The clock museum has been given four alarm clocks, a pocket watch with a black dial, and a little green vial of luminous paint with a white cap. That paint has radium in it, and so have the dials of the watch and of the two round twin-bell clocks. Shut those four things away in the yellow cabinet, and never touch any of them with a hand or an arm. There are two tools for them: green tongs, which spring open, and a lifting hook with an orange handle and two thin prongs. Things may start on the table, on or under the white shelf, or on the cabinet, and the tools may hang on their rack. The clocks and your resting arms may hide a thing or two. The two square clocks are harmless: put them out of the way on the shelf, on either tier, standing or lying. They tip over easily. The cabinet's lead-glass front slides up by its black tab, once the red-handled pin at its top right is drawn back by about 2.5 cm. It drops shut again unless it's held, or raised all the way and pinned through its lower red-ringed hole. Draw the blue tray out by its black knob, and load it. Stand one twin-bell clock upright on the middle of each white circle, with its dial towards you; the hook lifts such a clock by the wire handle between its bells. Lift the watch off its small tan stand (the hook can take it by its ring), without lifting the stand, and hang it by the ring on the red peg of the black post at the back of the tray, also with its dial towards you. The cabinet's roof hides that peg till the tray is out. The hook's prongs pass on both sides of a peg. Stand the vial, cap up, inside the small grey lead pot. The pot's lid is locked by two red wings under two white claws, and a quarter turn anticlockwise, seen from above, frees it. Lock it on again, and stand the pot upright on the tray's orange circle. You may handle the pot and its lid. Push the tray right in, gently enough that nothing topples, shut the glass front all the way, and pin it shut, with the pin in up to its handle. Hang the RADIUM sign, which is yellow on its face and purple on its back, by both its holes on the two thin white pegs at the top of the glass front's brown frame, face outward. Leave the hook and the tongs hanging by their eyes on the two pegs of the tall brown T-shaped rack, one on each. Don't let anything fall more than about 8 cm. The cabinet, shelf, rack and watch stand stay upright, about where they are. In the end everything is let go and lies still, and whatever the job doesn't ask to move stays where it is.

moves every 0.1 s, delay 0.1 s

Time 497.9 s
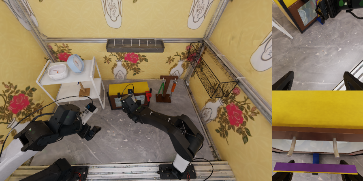C550 R491671363488563577599500515080 L446644312538578549578501438091

R498474501505502504490
R498480503504502504490
R498486505503501503490
R498486505503501503490
R497486504503501503490
R496486504503501503490
R496486504503501503490
R496486504503501503490
R496486504503501503490
R496486504503501503490
R497487503502501503490
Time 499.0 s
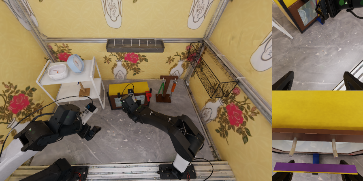C550 R491670364488562577599500515080 L446644312538578549578501438091

R499491502
R501495500
R501497499
R501497499
R501497499
R501497499
R501497499
R501497500
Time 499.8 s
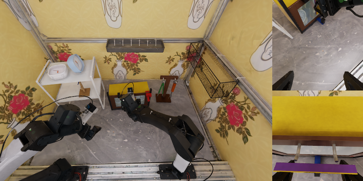C550 R490668365487561578599502515080 L446644312538578549578501438091

R501497500
R501497500
R501497500
R501497500
R501494499502500501490
R502491497503500502490
R502491498503500502490
R503493498
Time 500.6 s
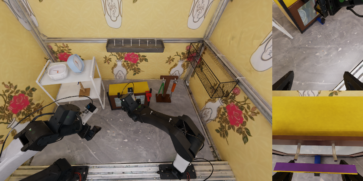C550 R490667364487561578599503514080 L446644312538578549578501438091

R502500500501500500490
R500507501499500499490
R500507501
R500507500
R500507500
R500507500
R500507500
R500507500
R499507500
R500506500
R500506500
R500504500
